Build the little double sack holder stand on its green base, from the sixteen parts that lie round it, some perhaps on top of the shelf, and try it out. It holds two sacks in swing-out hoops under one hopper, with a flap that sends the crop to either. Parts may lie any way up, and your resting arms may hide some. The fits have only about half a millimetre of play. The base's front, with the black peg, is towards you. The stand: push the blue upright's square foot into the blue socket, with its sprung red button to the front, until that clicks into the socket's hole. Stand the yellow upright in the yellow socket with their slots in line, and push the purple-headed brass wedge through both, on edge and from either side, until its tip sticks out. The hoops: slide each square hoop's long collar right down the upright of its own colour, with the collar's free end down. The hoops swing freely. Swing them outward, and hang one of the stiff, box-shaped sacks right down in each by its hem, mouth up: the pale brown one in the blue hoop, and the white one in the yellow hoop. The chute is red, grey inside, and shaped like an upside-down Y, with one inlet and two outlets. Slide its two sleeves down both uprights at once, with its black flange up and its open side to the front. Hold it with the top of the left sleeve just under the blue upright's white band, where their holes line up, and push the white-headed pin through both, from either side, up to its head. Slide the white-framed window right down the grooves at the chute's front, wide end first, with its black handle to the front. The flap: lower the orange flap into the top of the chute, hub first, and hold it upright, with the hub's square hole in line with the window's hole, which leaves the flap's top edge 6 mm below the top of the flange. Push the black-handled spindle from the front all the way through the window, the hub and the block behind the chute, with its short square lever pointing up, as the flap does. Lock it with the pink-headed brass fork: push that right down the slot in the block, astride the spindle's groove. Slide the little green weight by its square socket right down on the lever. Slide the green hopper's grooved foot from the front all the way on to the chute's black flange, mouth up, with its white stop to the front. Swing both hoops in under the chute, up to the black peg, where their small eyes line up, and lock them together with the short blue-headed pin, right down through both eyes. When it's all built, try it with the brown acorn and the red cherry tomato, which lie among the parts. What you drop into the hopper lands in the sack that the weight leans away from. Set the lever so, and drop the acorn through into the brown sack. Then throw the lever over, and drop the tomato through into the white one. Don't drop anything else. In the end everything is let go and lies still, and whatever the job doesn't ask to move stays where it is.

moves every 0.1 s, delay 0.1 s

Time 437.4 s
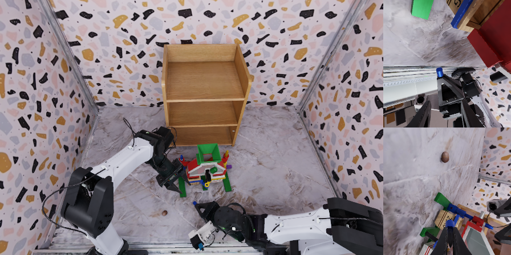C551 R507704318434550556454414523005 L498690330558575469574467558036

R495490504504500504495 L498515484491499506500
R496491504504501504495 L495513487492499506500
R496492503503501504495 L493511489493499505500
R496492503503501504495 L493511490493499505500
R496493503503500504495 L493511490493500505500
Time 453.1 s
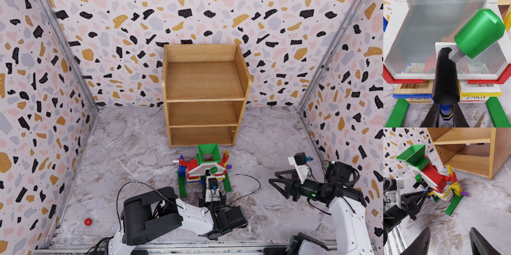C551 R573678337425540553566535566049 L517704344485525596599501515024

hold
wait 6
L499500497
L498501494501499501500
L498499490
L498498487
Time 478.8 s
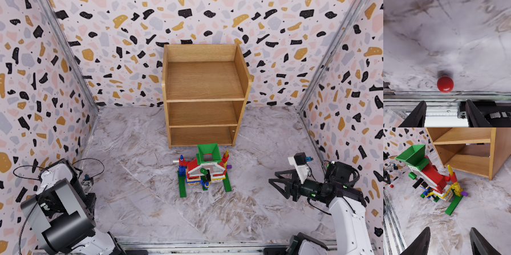C551 R573678337426540553566535566049 L405715313501597474600501506048

L494523503504502504500
L492524504504502504500
L495519501502501503500
L497515498500500501500
L497508499
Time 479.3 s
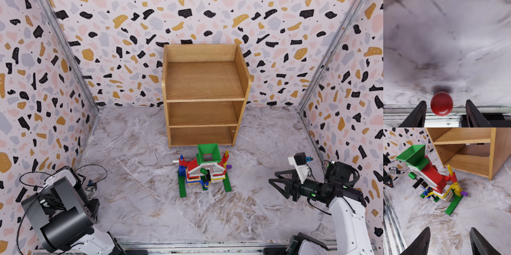C551 R573678337426540553566535566049 L406723311501597474600500504048

L496505501
L495502503502501503500
L495502503502501503500
L496502503
L496501503501500503500
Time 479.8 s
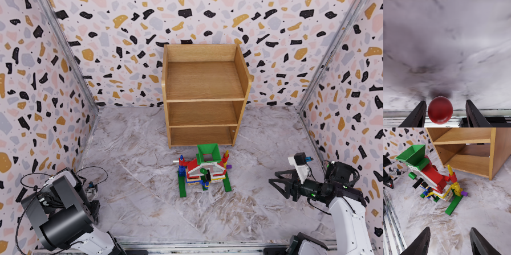C551 R573678337426540553566535566049 L406724310502596473600500504048

L496500503
L497500501
L498500501500500502473
L498500500500500501473
L499499500500500501485
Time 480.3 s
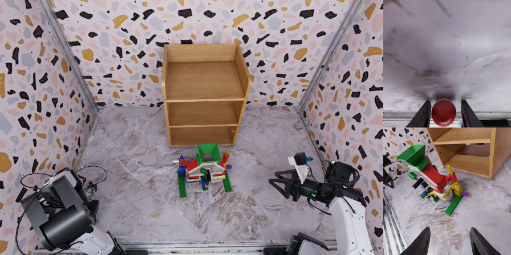C551 R573678337426540553566535566049 L405724311500597475600501504031

hold
hold
hold
L500499500500500500506
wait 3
L503492502501499499500
L506484505502498498500
L506476504502498498500
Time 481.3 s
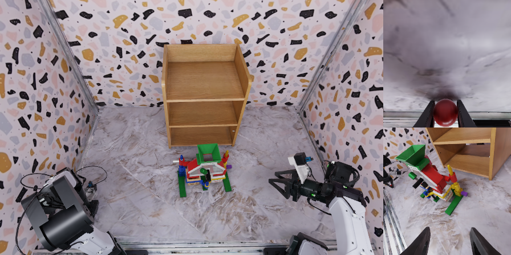C551 R573678337426540553566535566049 L405724311499597474600502505026

L506472505
L506472512502501498500
L507474519502503498500
L509471538506506500500
L511468551509509502500
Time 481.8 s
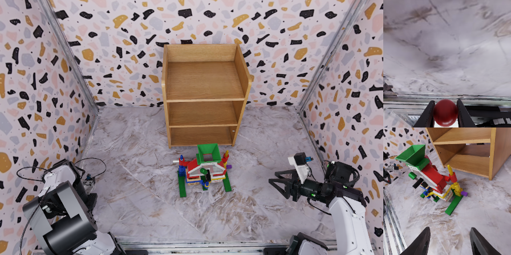C551 R573678337426540553566535566049 L405714315496597478600505502026

L518465562512511502500
L524464566514512502500
L534464564514513500500
L540463562514513499500
L547462558514513498500
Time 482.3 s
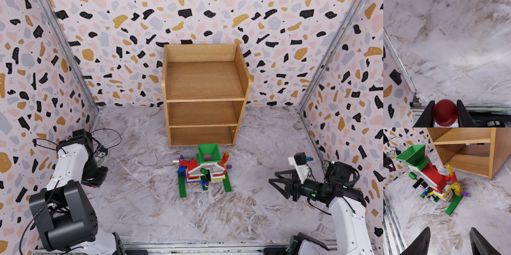C551 R573678337426540553566535566049 L413698341486599498598514484026

L551462554514513497500
L557461548514513496500
L560460543514513495500
L564459537514513494500
L567459532513513493500
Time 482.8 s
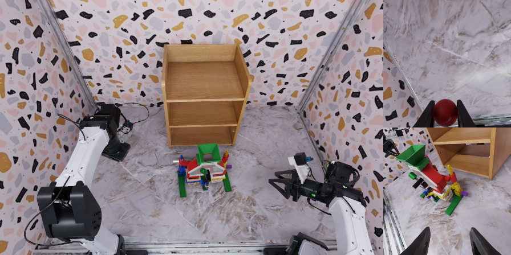C551 R573678337426540553566535566049 L434681361488597522592519466026

L570459525513513492500
L572459520512514491500
L574462513511514489500
L576463509509513488500
L580472502506513487500
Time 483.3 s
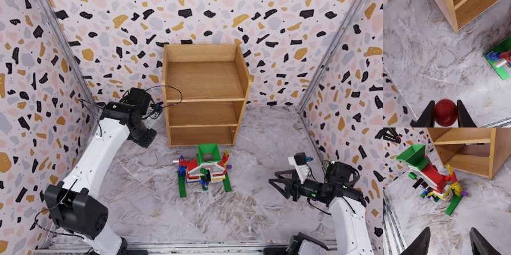C551 R573678337426540553566535566049 L462664368502592540584520450026

L583479497504513487500
L586487492501512486500
L589490490500512485500
L585493487499511486500
L581495483499510487500
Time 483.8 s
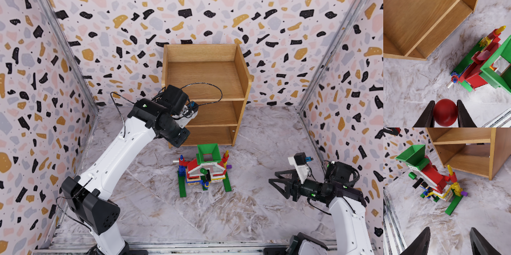C551 R573678337426540553566535566049 L494656363522589541575512435026

L568497483501510489500
L559499486504509489500
L544509498504506491500
L534520508504503492500
L519523509501501495500
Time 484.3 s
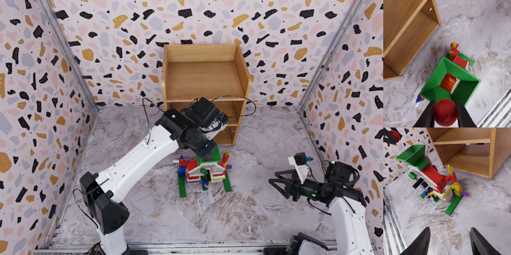C551 R573678337426540553566535566049 L516660355533588536566506425026

L511521505499501498500
L510508504500501497500
L510501505501501496500
L511498505502501495500
L511498505502501495500
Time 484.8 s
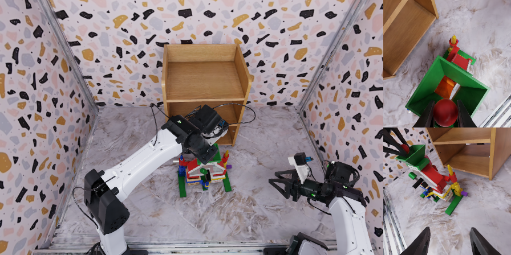C551 R573678337426540553566535566049 L516667355530589534566506425026

L511498505502501495500
L511496505502501495500
L509496504502501496500
L506498503501501497500
L504499502
